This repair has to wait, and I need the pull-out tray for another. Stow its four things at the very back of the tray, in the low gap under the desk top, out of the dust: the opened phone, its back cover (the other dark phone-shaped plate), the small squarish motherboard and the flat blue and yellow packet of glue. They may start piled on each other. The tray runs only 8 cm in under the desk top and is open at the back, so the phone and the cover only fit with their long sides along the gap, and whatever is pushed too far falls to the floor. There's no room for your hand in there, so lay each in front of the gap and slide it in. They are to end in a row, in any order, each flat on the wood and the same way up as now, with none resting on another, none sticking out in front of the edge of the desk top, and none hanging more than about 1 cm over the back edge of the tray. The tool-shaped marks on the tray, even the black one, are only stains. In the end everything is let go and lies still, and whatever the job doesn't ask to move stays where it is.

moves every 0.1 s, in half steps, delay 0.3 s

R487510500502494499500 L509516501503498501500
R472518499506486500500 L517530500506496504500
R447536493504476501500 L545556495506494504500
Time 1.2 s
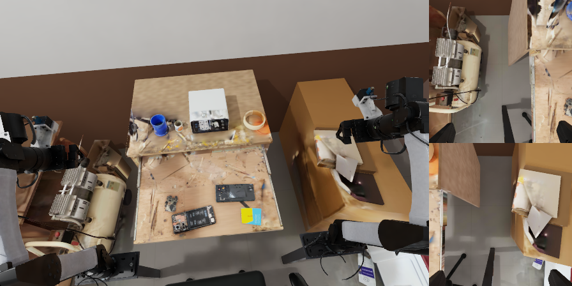C558 R602652352497589545600499509095 L380652332496589546599498512095

R428538489506468500500 L568560496510494505500
R400546486506458500500 L594572495514496504487
R383556485506452500500 L607582497515494501488
R363570483504442499500 L624594498515494499486
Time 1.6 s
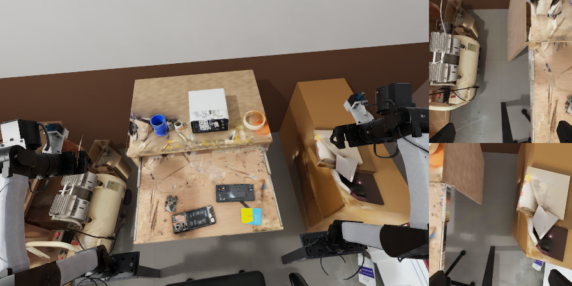C558 R597657351494590543599499517095 L386661330497590543599499510095

R355578484504440499500 L632598501514494497492
R344578484504436501500 L640598503515494495493
R340576483505434502500 L645594503516494492500
R335576482505432502500 L642592502516496490500
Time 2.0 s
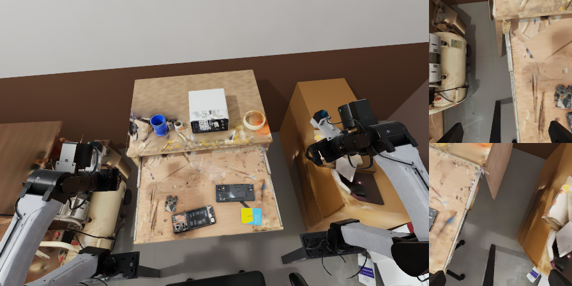C558 R579667346483591538591499542095 L404676325499591542600500503080

R332578479503430503500 L640592501513498489500
R330574478504430505500 L616584498510498492500
R330568478504430507500 L601578497509500495500
R344568475504436505500 L563552499507498496500
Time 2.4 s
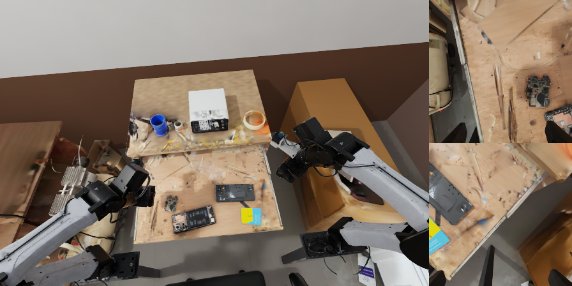C558 R551684339471592526564499576095 L432698319503591541600500492073

R356564473503440503500 L536532500504500499500
R379554480503450503500 L513508506506496498500
R397544484502460506500 L505502509504496501500
R438532492501476504500 L498500507
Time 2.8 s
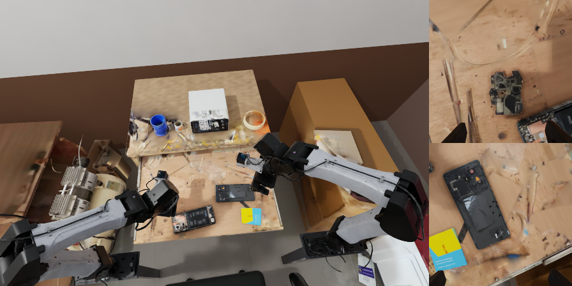C558 R527699333468594512533499594095 L446711316505592539599500486073

R468522494498486501500 L498500505
R484506497498494501500 L498500505
R487498500 L498498505
R487496500 L498498505
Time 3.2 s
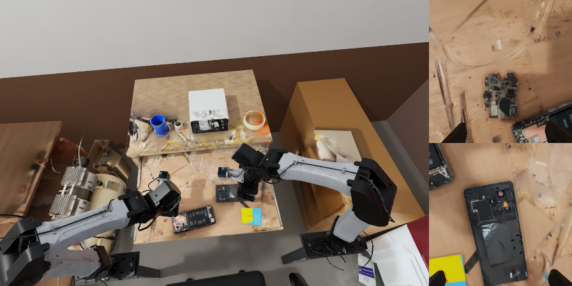C558 R515708330468595506515499599095 L448712316506592540599499487073

R487496500 L499498504
R489496499
R489496499
R490496497
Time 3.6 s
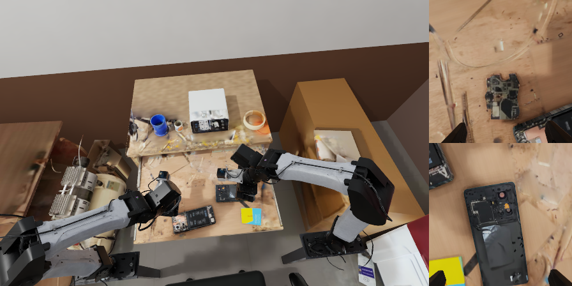C558 R514709330468595505514499599095 L447712317505591541599500488073

R494498496
R498500494
R501502497
R503502497
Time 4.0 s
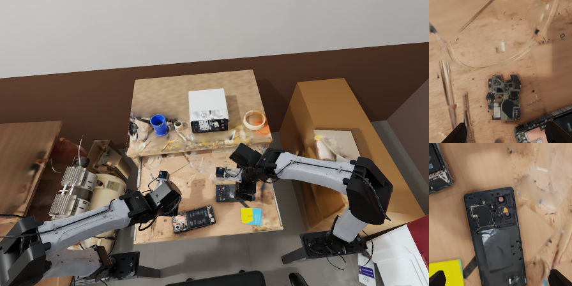C558 R513708330467594505514499599095 L447712317504591541599501489073

R504502499
R504502499
hold
hold
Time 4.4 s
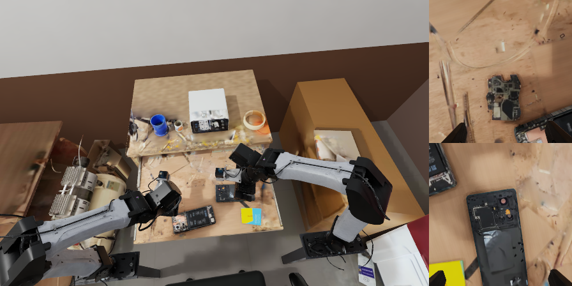C558 R512708330467594504513500599095 L447712317504591541599501489073

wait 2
R499512504501492502500 L502510506500502500500
R498522507501484504500 L504518511500504500500
R491538505501478504500 L504530518502506499500
R485552505502474506500 L503538520501506497500
R489564504503478503500 L498548518
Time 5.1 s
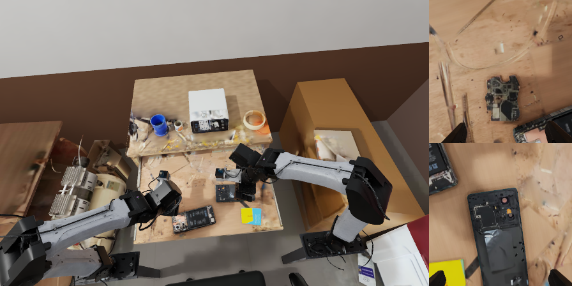C558 R512709330467594503511500599095 L448712317505591541599500488073

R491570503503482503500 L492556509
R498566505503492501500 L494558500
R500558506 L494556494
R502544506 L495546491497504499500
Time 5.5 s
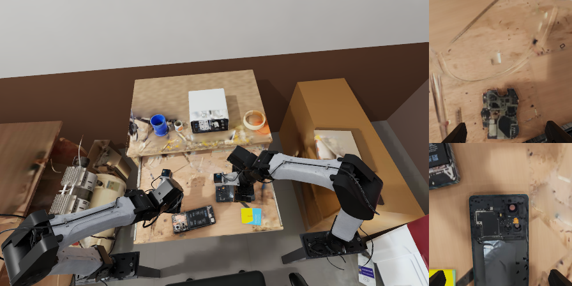C558 R511716329466594499499500600095 L449716321505590543599500488073

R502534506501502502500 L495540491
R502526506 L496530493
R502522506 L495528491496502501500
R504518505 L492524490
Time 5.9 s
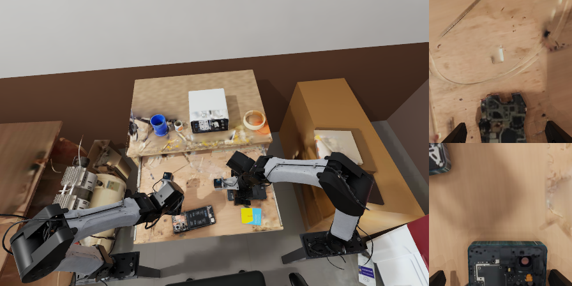C558 R511724329467594498496500600095 L448723321505590543599500487073

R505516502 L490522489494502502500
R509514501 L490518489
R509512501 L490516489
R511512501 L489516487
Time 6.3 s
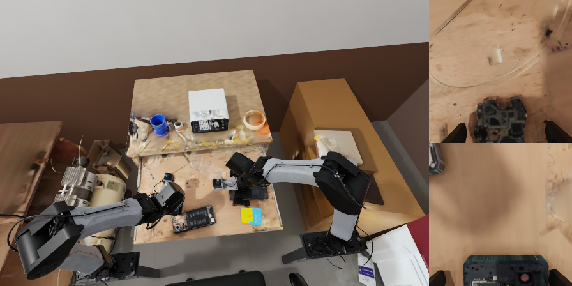C558 R510726330466594499496500600095 L449725322506590543599500487073

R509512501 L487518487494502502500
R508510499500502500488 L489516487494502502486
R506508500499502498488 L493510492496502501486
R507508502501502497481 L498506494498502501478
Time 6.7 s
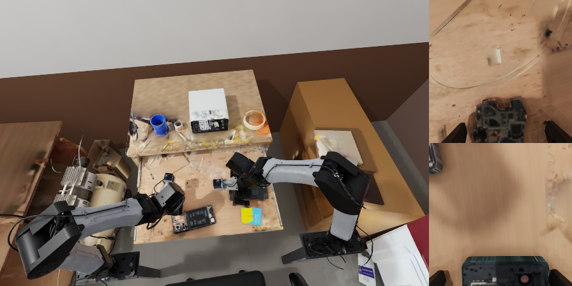C558 R510727330466594499497500600095 L448726322506590543599500487073

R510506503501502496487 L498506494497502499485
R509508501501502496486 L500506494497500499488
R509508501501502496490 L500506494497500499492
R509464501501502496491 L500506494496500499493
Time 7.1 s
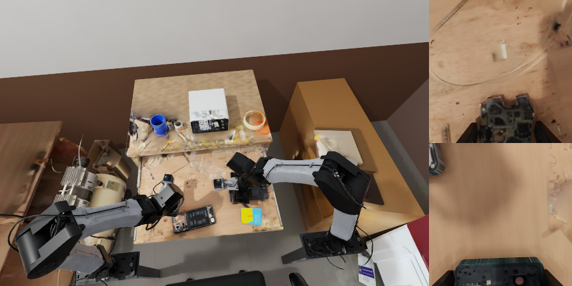C558 R510727330464593498497501600076 L447727321504590543599502487052

R509422501501500496491 L500504494496500499493
R507422502 L500462494
R499426503 L500420494
R489440504504500507490 L501422496
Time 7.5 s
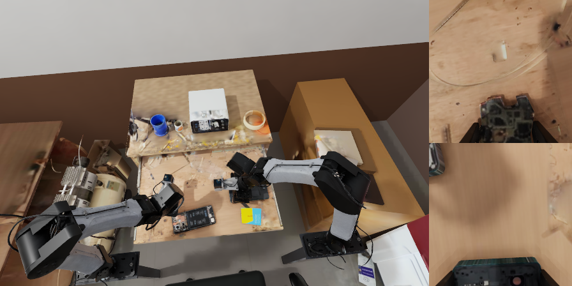C558 R510727329466594498497501600073 L447727321505590543599502486049

R486452503503498509490 L504432505
R472450518504496511490 L498462505
R462448532502494512490 L492480503
R449458554502492512490 L492474526506498500490
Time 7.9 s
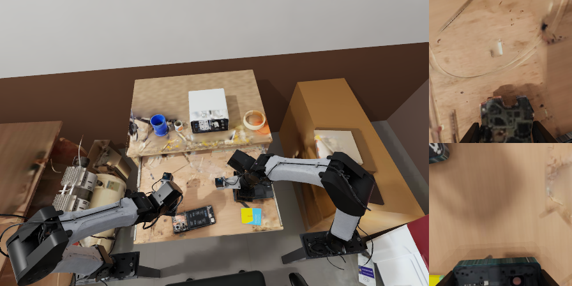C558 R514723329471596498498502600073 L448720320507591540599499485049

R449478562498490507490 L491472548508498497490
R449506568494488500490 L472470579509492495490
R451520567492486496490 L459468601511490494490
R454530564493488498490 L442474619511486496490
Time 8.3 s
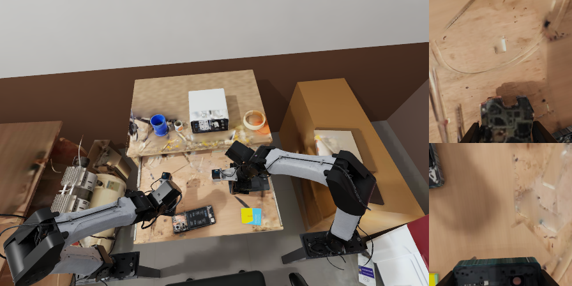C558 R508714336465594502497497600073 L446720319505592538599501486049

R457536559494488500490 L433480626512484498490
R465546540494490500490 L435490624510484499490
R469552526494492500490 L437496619513484500490
R484546501494494500490 L450510589511490501490
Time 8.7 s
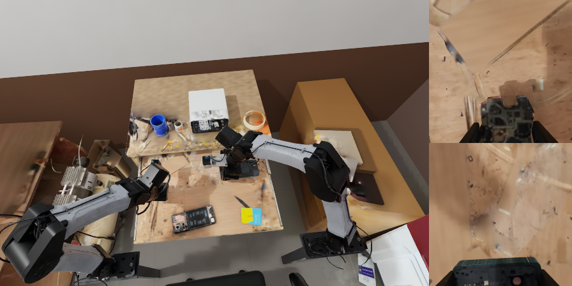C558 R500715349466594501495497600073 L437718331502592539600499496049

R492538488493494498490 L463518564509492501490
R493524486494496502490 L485512537507498502490
R494522487494496502490 L500506523507500502490
R494522487494496502490 L506496519507502502490
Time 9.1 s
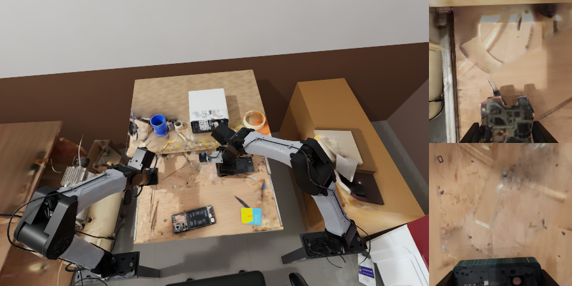C558 R497721355467594500493498600073 L424722347496592539600500509049

R492520488494496502490 L506492517507502502490
R492520488494496502490 L503492514
R492520488494496502490 L503492514
R494520489494496502490 L503492514
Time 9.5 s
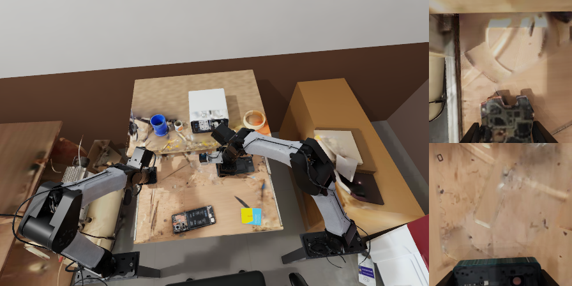C558 R497721355467595500493498600073 L422724349496592539599500510049

R497518491 L503492514
R497514492 L503492514
R497504497 L502494512
L501494510
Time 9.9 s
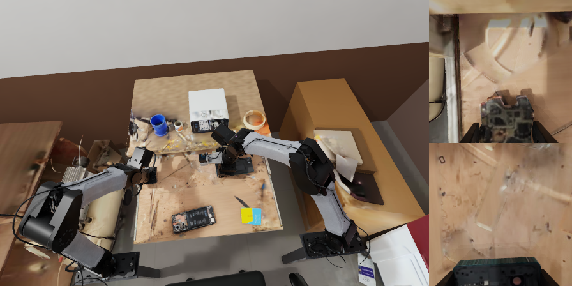C558 R496722355466594498492499600073 L422724349496592540599500510049

L501494508
L501494508
L499496504
hold
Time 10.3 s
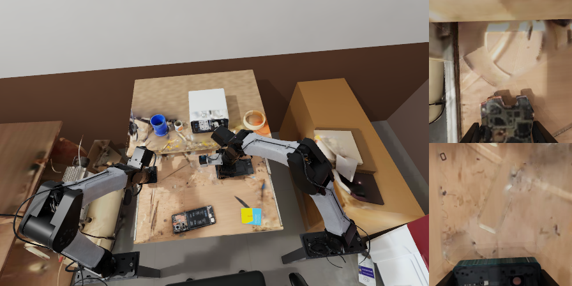C558 R496724354466594496491501600073 L422724350496591541600500510049

hold
hold
hold
R483494500501504497490 L500502519499500498490
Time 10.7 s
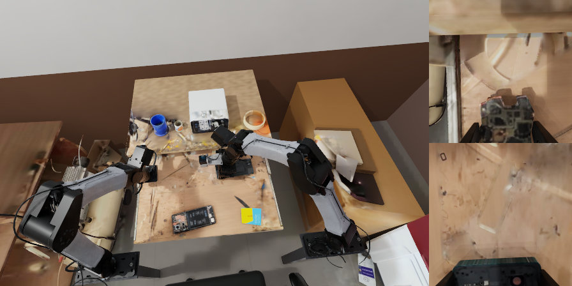C558 R496724354466594496491501600073 L422723351495591542600501510049

R468490498501508497490 L499504540501502497490
R441488495501510497490 L497508554
R427490491501512496490 L495514553
R435498490499510496490 L494518525499500498490
R452506489498510494490 L499522503
R484516495498510494490 L501516491
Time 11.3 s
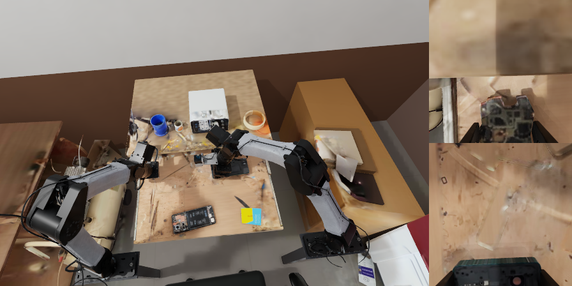C558 R489722354465594498492499600073 L422724357495590543600502509049

R496522501499508496490 L501514489
R504524507499508496490 L497516486
R503530509501506496490 L497518484495500498490
R504530507501506496490 L497518484493500498514
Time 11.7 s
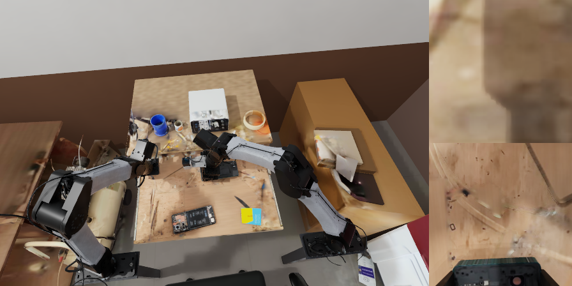C558 R480723351464593497492500600073 L422725360494590544600501510049

R507528508501506496490 L497518484493500498507
R507518508501506497490 L497516484493500498508
R507514508501506497490 L500510487
R506512506501506497490 L499488490
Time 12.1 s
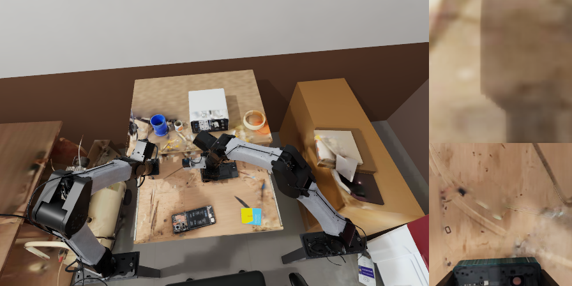C558 R480725351465594497493501600073 L422726360495590544600501509055

R506510506501506497490 L497468486498498501500
R508512506501506497514 L497456492513496502500
R508512506501506496508 L497446499530494500500
R508508506501504496519 L497444497553492501500
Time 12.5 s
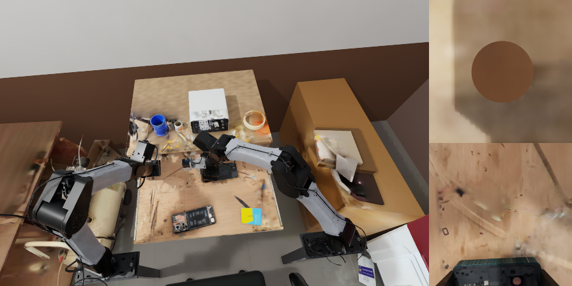C558 R480726351465594497493500600073 L422727358495590543600501509059

R508506504501504496512 L501442497572490501500
R509464501501502496508 L504438492583490501493
R508420497 L505428496590488499493
R506422498 L509430501586490498473
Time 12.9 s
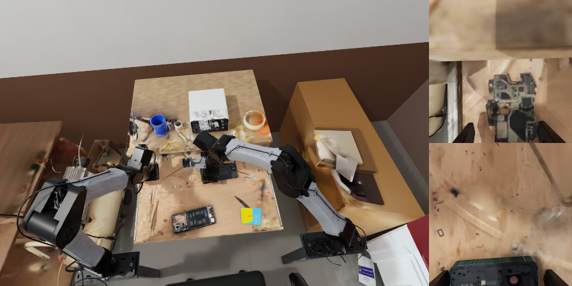C558 R480726352464593498494500600090 L421725353494586550600502509059

R498432501 L511436502579490496477
R504460494 L512452511561492494470
R506468494 L509472514542492494482
R499470496503512509500 L505484521527492493489
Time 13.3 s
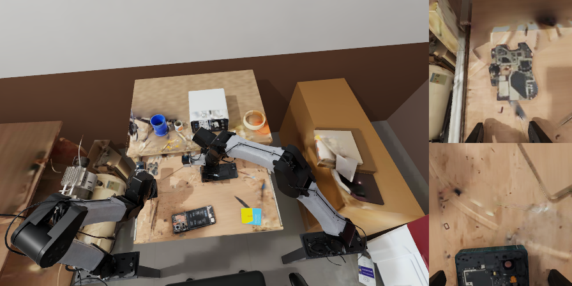C558 R480721353466594499495500600094 L422726344492568573600503508037

R495474498506526519500 L505492520517494494500
R510474492508550531500 L503498514509496497500
R514466493514568540500 L498504507
R521452493519588550500 L497504503
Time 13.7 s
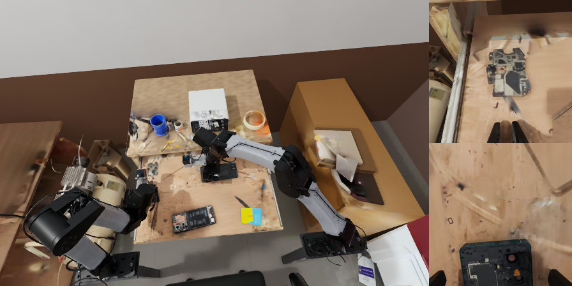C558 R482722352469595498498502600094 L423726343492555583600501509012

R515436499526600559500 L498504501
R516430503534612562500 L497504497
R520428510539620565500 L497504497
R515438512544622559489 L497504497
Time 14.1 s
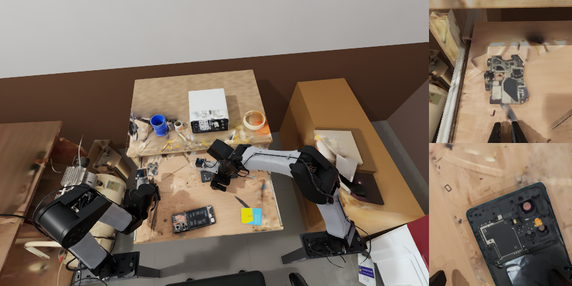C558 R494724345464593511530500595094 L423726345492552585600499510012

R513448514544624555489 L497504497
R500462519546616548475 L497504497
R498474520546608541481 L497504497
R500506519539592529475 L497504497
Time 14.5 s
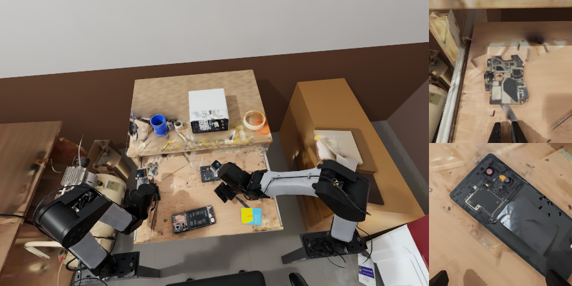C558 R501721339463581545573496568087 L423726345492552585600499510012

R499524515534578520485 L495504498
R505528513525556512490 L495504498
R506528513517538507500 L497504497
R506518519512522504500 L497504497
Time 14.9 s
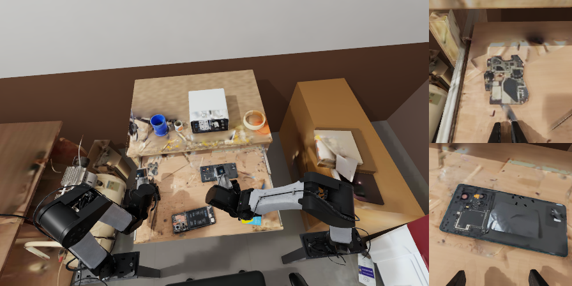C558 R498720338479566572596499529055 L423726345492552585600499510012

R501510523509512501500 L497504497
R500502525507506502500 L497504497
R502498529509506501500 L497504499
R500498525508506499500 L499504498
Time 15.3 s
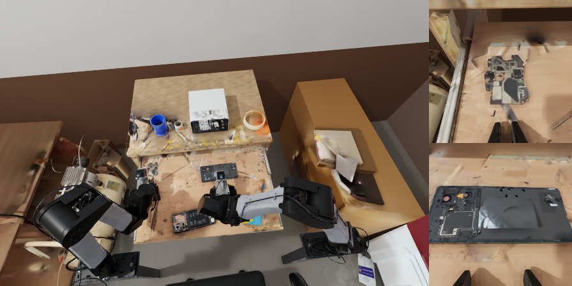C558 R498725338490562578599501512049 L423726345492552585600500510012

R498498518506504500500 L499504498
R496500512508502499500 L499504498
R498500511508502497500 L499504498
R499502511508502497500 L499504498
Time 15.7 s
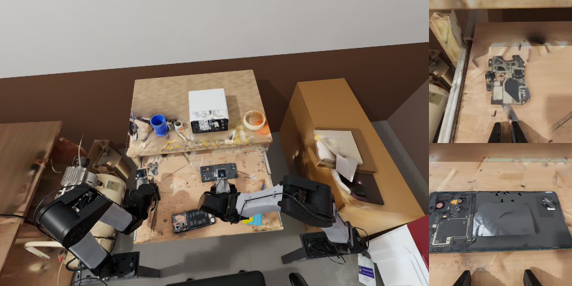C558 R498725340491561578599502510049 L423726345491552585599500510012

R498500511508502497500 L499504498
R499500509506502498500 L499504498
R498498507 L499504498
R499498504 L499504498
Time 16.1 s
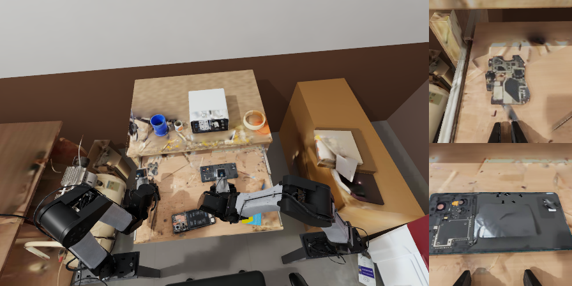C558 R498726341491561579599502510049 L423726345491552585599500510012

R499498504 L499504498
L499504498
hold
L499504498
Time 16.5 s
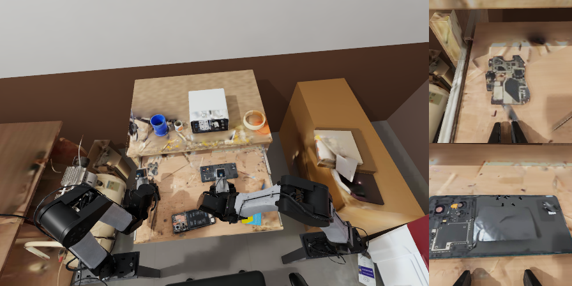C558 R498726342492559580600501509049 L423726345491552585599500510012

hold
R500508506499498498500 L501508502494502502500
R500514513499496496500 L500514506492502503500
R499518528499496496500 L504510518494504502500
R498520537497494497500 L504506530496506501500
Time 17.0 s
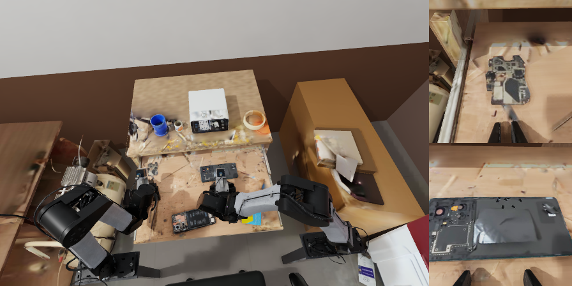C558 R498725342492559580600501509049 L423726345491552585599500510012

R495522548494492496500 L504506537496506501500
R495522554494490496500 L504506543496508501500
R494522561492490494500 L505506547494508502500
R492524564492488494500 L504508549494510502500
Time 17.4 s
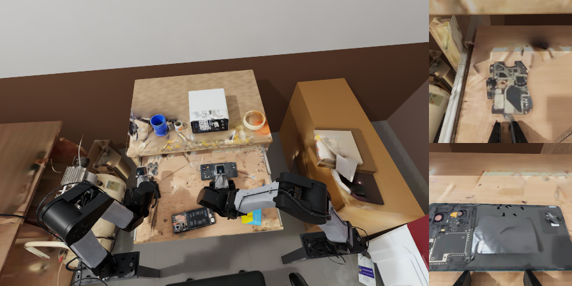C558 R497726347492557582600501509049 L422726348490551585599500512012

R492524564490488495500 L505508551494510502500
R492526562490488495500 L505510551494510500500
R494526557490488495500 L505510551494510500500
R494528555490490495500 L504508549494510500500
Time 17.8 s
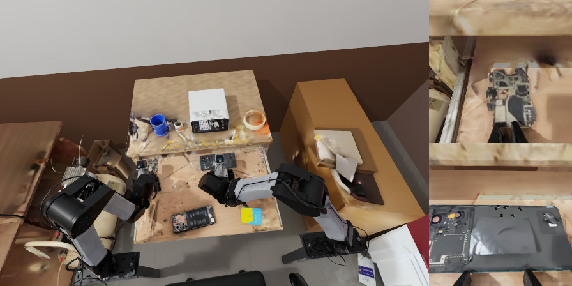C558 R497726359492556582600500509049 L421726355489551585599501513012

R497528546490490495500 L503510546494508502500
R497528539490492495500 L502510542494508502500
R498512524491492499500 L502512535494508502500
R494496515494492502500 L500512532494506500500
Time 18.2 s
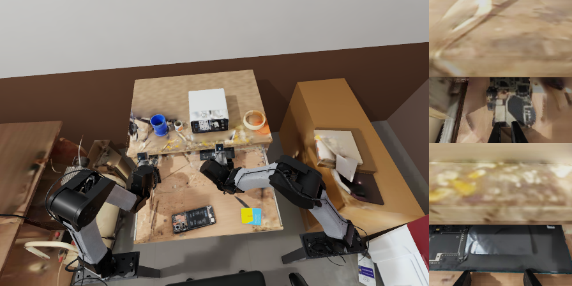C558 R497726371492557582600500509049 L420726364489552585599501513012

R494498502494492500500 L503506520496506499500
R492498496494492502500 L505502513497506499500
R490498495494494502500 L504504505498506501500
R492498494494494502500 L506504504498506501500
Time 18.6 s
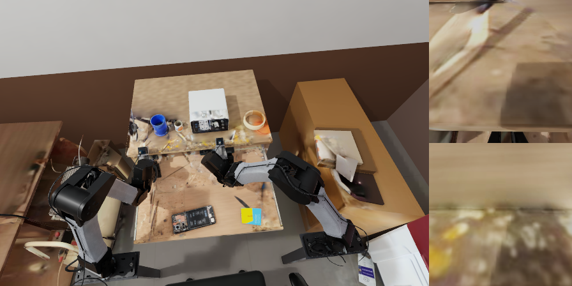C558 R497726377492557582600500509049 L420726370489552585599501513012

R492498494494494502500 L506504504498506501500
R492498494495494504500 L504504505498506501500
R492498494494494502500 L506504504498506501500
R494498494494496502500 L506504504498506501500
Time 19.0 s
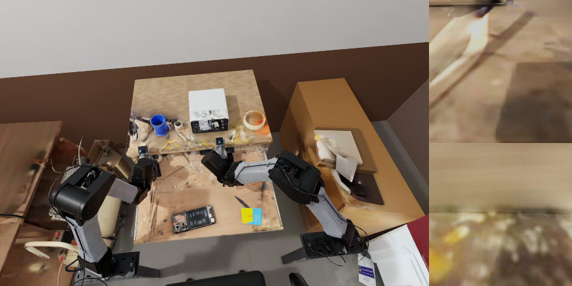C558 R497725377492557582600500510049 L420726370489552585599501513012

R500480477497498503500 L500506475494502500500
R508462461499502504500 L496506444490500501500
R516468425496498499500 L500498401482502504500
R519476394494496496500 L500486371477502506500
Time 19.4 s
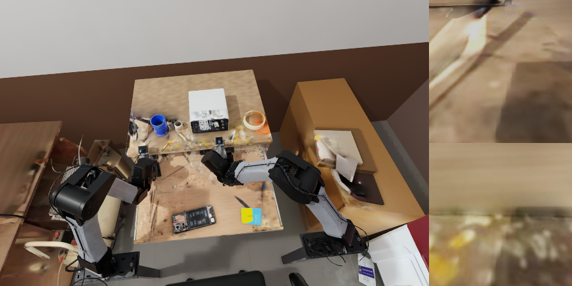C558 R496726377491558581599501511049 L420726370489552585599501512012

R516468374490476495500 L527464368470518506500
R519458371485460494500 L545442379467532503500
R541446378479438494511 L566414401463548498520
R550438386473420495511 L580396413462562494520
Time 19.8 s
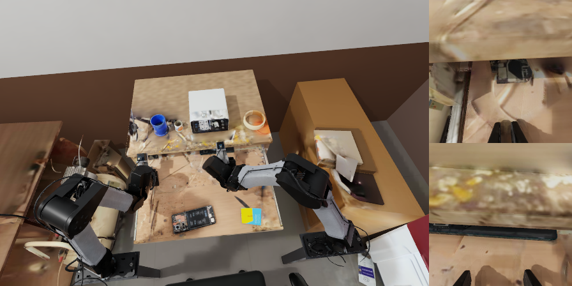C558 R498723366489562577599498516049 L420726356491560580600505508012

R561450371471402489526 L593408413455574498540
R565466357469388483520 L601424406451584504535
R573486342471380476525 L603446395448592516540
R580500337473378469515 L602454391451596523529
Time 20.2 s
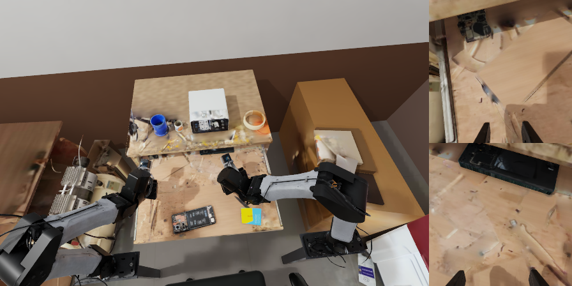C558 R506716346470573562589499546064 L429716340508576564598504483037

R577506342480382467510 L602458397458596531521
R577510349485388467500 L602462402464596536508
R567516374492406471500 L597466414473590539500
R559522395495420474500 L591470426482584540500
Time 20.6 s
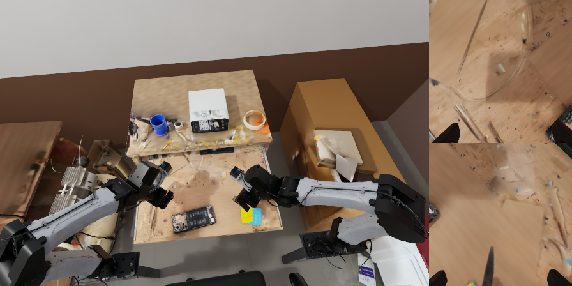C558 R516710327452582532558502581093 L443710326522591535585500447086

R535522431500448483500 L581480440492570532500
R519518464503470490500 L575488453500560525500
R511512483502486495500 L555490477506538511500
R508508491501494497500 L541490496511522501500
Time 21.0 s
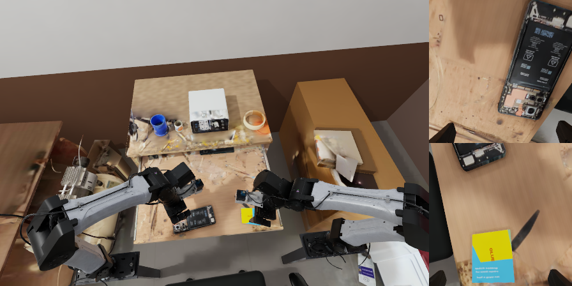C558 R526710308455589504511501599094 L461709309507600500545497411094

R506508492 L530482513514510493500
R506506492 L527476523515504488500
R504506492 L527476524517504488500
R504506492 L530474526516502486500
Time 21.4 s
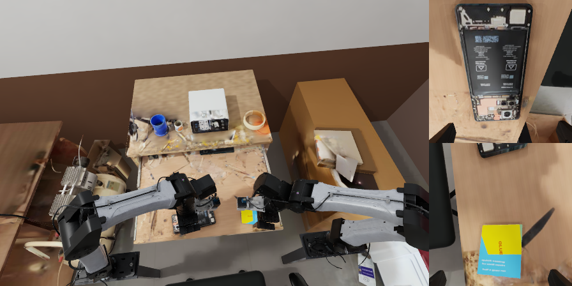C558 R527711306458591501502500600094 L468712301495600493526495404094

R504506494 L530474526516502486500
R503504497 L530474526516502486500
R502502499 L527478524514502487500
L523482518513502489500
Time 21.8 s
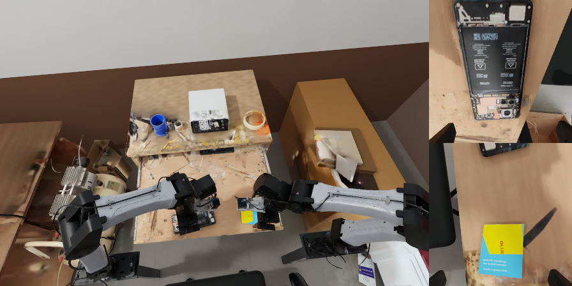C558 R527711305458591500502500600094 L468712301494600493526495404094

L514484510509502490500
L510486505506502494500
L505488502
L502494499
